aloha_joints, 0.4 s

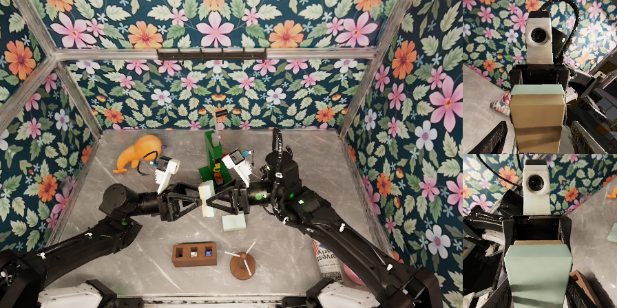R joints 32 67 53 -4 -57 27, 200 -13 320, -1 98 -18, 74 -11 -66, 52. L joints -30 72 30 60 58 -58, 201 21 319, 1 -99 16, -75 10 65, 66. Camera -125 -60 885, 64 0 -77, -1 -100 -1
[-0.531, 1.254, 0.531, 1.047, 1.007, -1.011, 0.72, 0.567, 1.164, 0.919, -0.073, -0.996, 0.467, 0.56]

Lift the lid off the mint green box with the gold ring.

[-0.531, 1.254, 0.531, 1.046, 1.005, -1.009, 0.64, 0.567, 1.164, 0.919, -0.073, -0.995, 0.467, 0.54]
